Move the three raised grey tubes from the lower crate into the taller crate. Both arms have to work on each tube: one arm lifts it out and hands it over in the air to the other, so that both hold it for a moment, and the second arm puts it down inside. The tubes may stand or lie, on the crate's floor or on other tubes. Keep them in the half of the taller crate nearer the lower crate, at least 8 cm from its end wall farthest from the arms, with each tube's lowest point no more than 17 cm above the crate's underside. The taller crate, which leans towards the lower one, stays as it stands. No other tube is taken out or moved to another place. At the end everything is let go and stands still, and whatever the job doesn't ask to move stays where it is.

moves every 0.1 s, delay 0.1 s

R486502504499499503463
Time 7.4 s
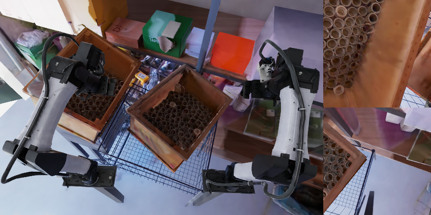C558 R591647360500590544600500500092 L443650364503589546600498497092

R471503508498498507463
R448506510495498512482
R433506510494498516500
R424504505493500517500
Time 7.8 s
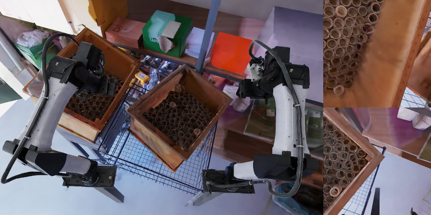C558 R580650362492592539600506506056 L443650364503589546600498497092

R422501499492502517500
R421500491490503516500
R422500486489504515500
R425501479487504514500
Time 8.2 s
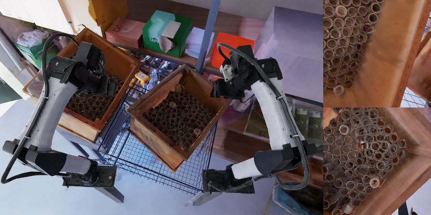C558 R554653360478594528597520510056 L443650364503589546600498497092

R427502473486504512500
R429509471483504509500
R430516472481504506500
R437531480478505502500
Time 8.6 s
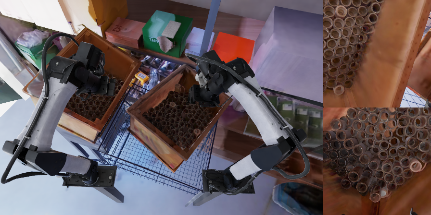C558 R530657351470595511595529509056 L443650364503589546600498497092

R442542486476505499500
R449546489477504497500
R453544489479503497500
R461533489484503499500
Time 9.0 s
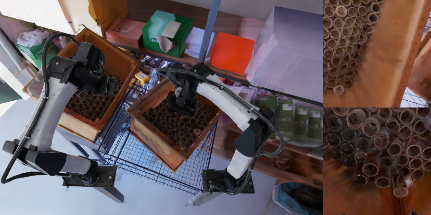C558 R515672346476596488597524501056 L443650364503589546600498497092

R468524490488503500500
R478510494494502501500
R485501497497501502500
R489495500500501503500
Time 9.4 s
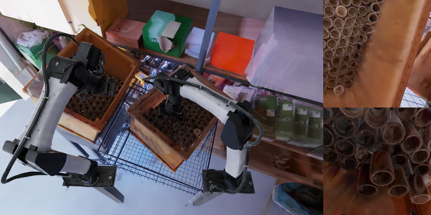C558 R506685342481594473598518495056 L443650364503589546600498497092

R491494501501501503500
R492495501
R492495501
R494497500
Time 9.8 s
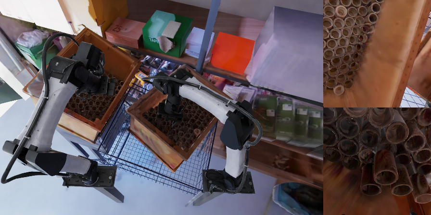C558 R505684342480594473598519494056 L443650364503589546600498497092

R496499500
hold
hold
hold
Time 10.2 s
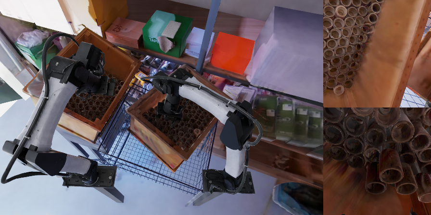C558 R504683342478594473598521494056 L443650364503589546600498497092

hold
R503511502497497499510
R506521504494495497510
R507528504493494497505
R508529503494494497500
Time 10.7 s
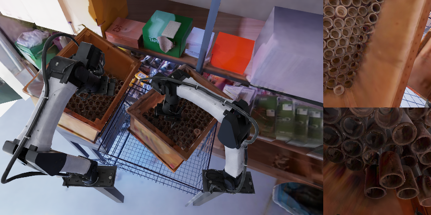C558 R503686342480594471598520496065 L443650364503589546600498497092

R508524500496496499500
R508523497497497498500
R507522495497498498500
R507521495497499498500
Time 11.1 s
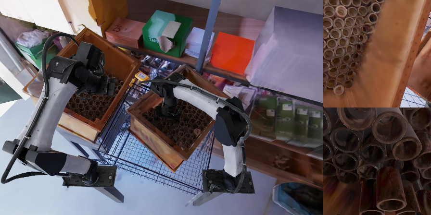C558 R503694343482593468598519499065 L443650364503589546600498497092

R507520494497499498500
R507519494497500497500
R507517494497500497500
R507515494497500497500
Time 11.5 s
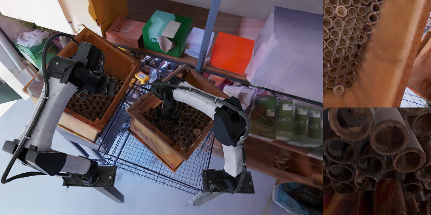C558 R503698343481593468598519499065 L443650364503589546600498497092

R508512494497500497500
R507509494497500497500
R507508494497500497500
R507508495497500498500
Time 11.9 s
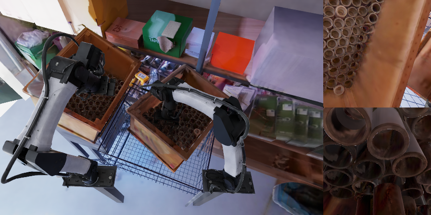C558 R503699343482593467598519499065 L443650364503589546600498497092

R507508495497500498500
R506506496
R504503498
R502501500
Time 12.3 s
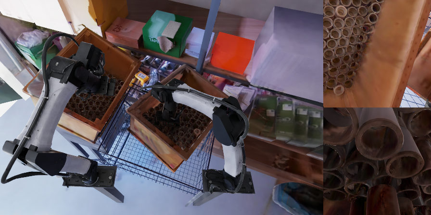C558 R504701341483592465599517499065 L443650364503589546600498497092

hold
hold
hold
R500500500501499500460 L504501499498498496463
R500500500501499500460 L508503497497497492463
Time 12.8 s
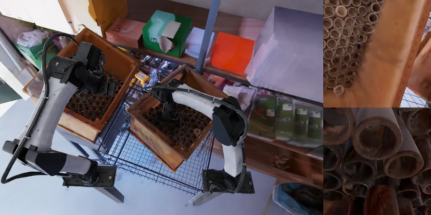C558 R504701341484592465599517499055 L443650364503589546600498497083

R501500500500499500460 L514504495494494486482
R501500501500500500471 L519505493491492481500
R501499500500500500472 L522505491489490478500
R500499500500500500472 L523505491487489476500
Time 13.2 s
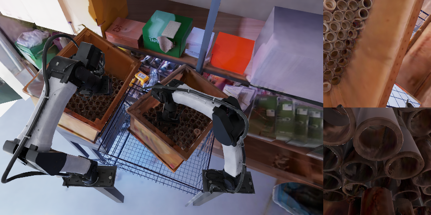C558 R504702341484592465598517499029 L446651363512590542599486502055

R501496500 L524503490486488476500
R501492501 L524502489485488476500
R502486503 L524500489484488476500
R501480504 L523499489484488476500
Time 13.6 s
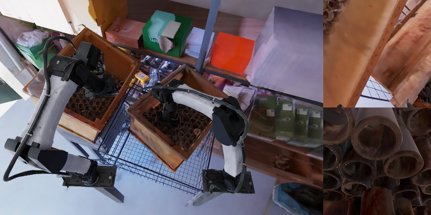C558 R505701340484592464599516499029 L452652360528590534593466515055

R500472509503500502490 L523497489483488477500
R500467511503500502490 L523496488483489477500
R499461513505500505490 L523494489482489477500
R498457515508501507490 L522492489481489477500
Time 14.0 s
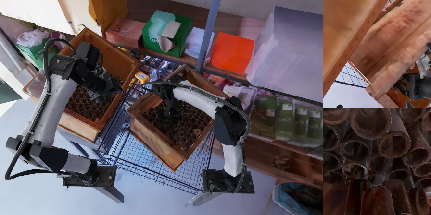C558 R506696340486592462599515499029 L457651358541587527583452529055

R499444514513501514490 L521490489480489478500
R499429513517502520490 L521489489480489478500
R500416510522501525490 L520487490480490478500
R499411507524501527490 L519486490479490478500
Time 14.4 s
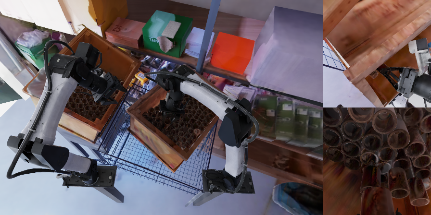C558 R506681345475593472596526500029 L463649355558580517565442549055

R489425505524500526490 L518485491478491478500
R479438507524501525490 L518484490477491479500
R470451505522501524490 L517482491477492479500
R466459500518502522490 L516481491477492479500
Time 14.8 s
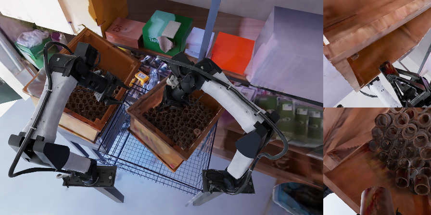C558 R501657350447585499584553511029 L468646353571570510549441565055

R468464493514502520490 L513481492478493481500
R471465492512502519490 L512481493478494482500
R480468491509503516490 L510482494481495484500
R486470491507503514490 L508484496484496486500
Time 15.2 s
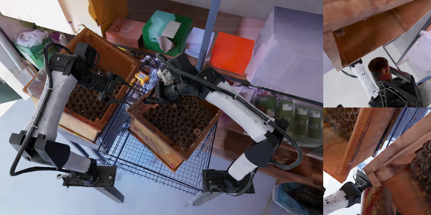C558 R490647350430570511571567523029 L471643351580559504535447577055

R495479492504503509490 L505488496489497490500
R501486494502503505490 L504492498492498493500
R503489496501503502490 L502495498495499495500
R503489497501502502490 L501496498496499496500
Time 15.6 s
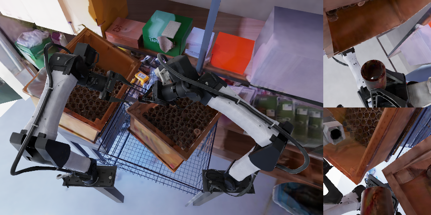C558 R486643349423562515563573525029 L473640350585552501528453583055

R503489497501502502490 L501496499497500497500
R502488496502502502490 L501496499498500497500
R502489497502502502490 L500496500
R502491498 L500497500
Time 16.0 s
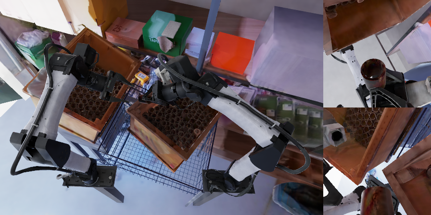C558 R486642348423561516563573525029 L473639350587550500527454584055

R502495500
R500498501
hold
hold
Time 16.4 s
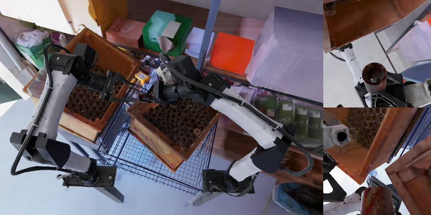C558 R487640348422561517563574525029 L474639350587549500526454585055

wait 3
L511505499499499500500
L521510499499498499500
L527515494495497500500
L525516489492496501500
L520515491492495503500
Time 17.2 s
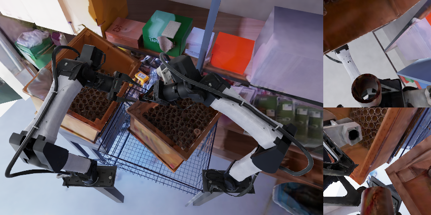C558 R487640348422560517563574525029 L480641351589546500525451583055

L516515493493496503500
L511513496495496504500
L507510497497497503500
L503507498499497503500
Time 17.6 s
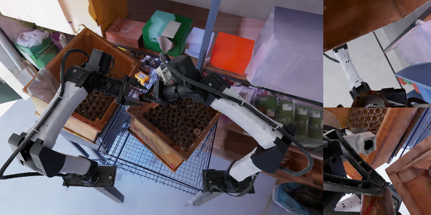C558 R487640348422560517563574525029 L486644349589546499524456587055

L501505497500498502500
L500504497501498502500
L500503497502499502500
L500503497503499502500
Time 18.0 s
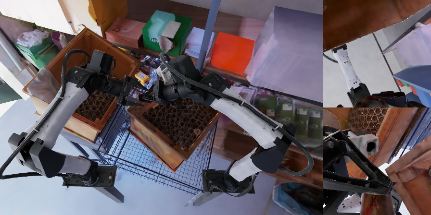C558 R487640348422560517563574525029 L486645349588547499523458588055

L500503497503499502500
L500503498
L500502500
L500502501
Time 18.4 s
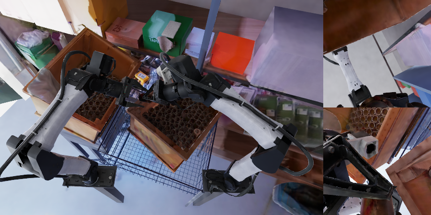C558 R487640348422560518563574525029 L486645349588548501523457587055

hold
hold
hold
L501500500500501500460
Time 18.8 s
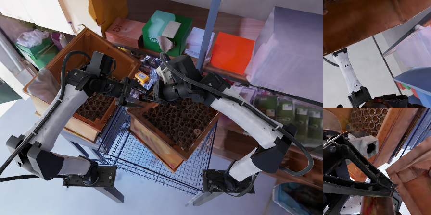C558 R487640348422560518563574525029 L486646349587549502523456587055

L501500500500501500460
L500500500500501500466
L500500499499500500472
L500500499499500500472
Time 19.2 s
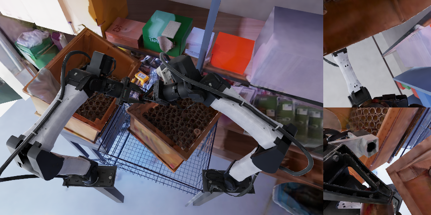C558 R487640348422560517563574525029 L486646349587549502523456587029

L500500499499501500472
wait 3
R500500500500500500534
R500500500500500500534
R502499500500500500526
R504499499 L501496501
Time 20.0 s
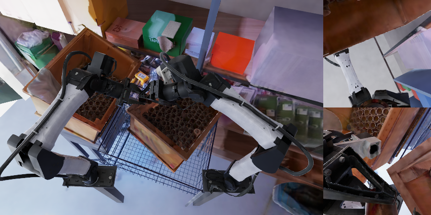C558 R486639348422560517562574525061 L486647349587550500523459588029

R513493497 L500495500
R522486494 L500495500
R534489490494502497494 L488491507503498500490
R543491487490505496494 L475488514504497502490
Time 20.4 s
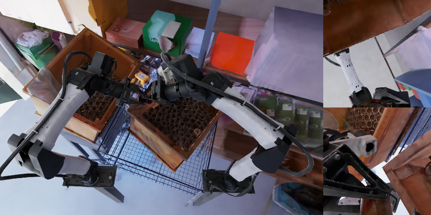C558 R490640347424563517565572523060 L486647348587549500524459588029

R538504488486507495500 L464494537509494509490
R530518490483509494500 L460503556515492514490
R524529491480511493500 L456516567518492520490
R524536490478513492500 L451525568517491525490
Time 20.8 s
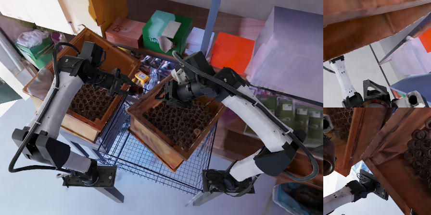C558 R501642346431571515572568509056 L475644360583556509520456588029

R526541487476514490500 L445528564515492528490
R527540486476515489500 L439529561513492530490
R527538486477515489500 L433533555509493532490
R527539486477516489500 L430536550506494532490
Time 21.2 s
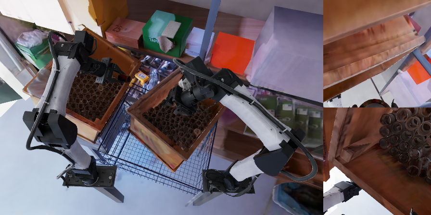C558 R509653344441580507579559486056 L459651380566571523524451584029

R523542487476516488500 L437551541498494533490
R518544487476516488500 L444564533492494533490
R511549489475516488500 L453576521485493533490
R507555490474517486500 L457581515482492533490
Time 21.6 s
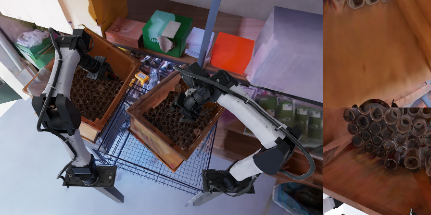C558 R514663341450587498582546465056 L442666392543588522532462587029

R506553489475516486500 L461578507483492533490
R506549488477516487500 L463577500482492532490
R506540488481514489500 L468564495484493528490
R506534488484512491500 L471552494487494525490
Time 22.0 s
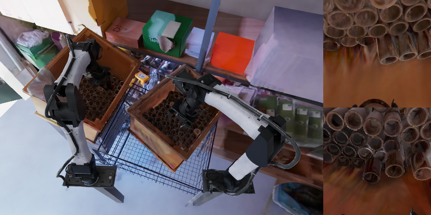C558 R515678340461591486580526446056 L433688395518598508535486593029

R505524489488508493500 L477534494491495518490
R505516490491505495500 L483521495495496513490
R505511491493503497500 L487513495497497509490
R505510491494502497500 L489512495497498508490
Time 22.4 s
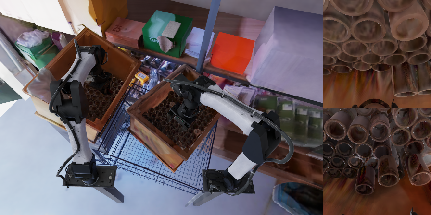C558 R516683340464592482577519439056 L429696395505600501534497594029

R505510490494502497500 L491511494496498507490
R505510490494502497500 L492510494497498506490
R504508492495502498500 L493509495497498505490
R502504494496501499500 L495506497498499503490
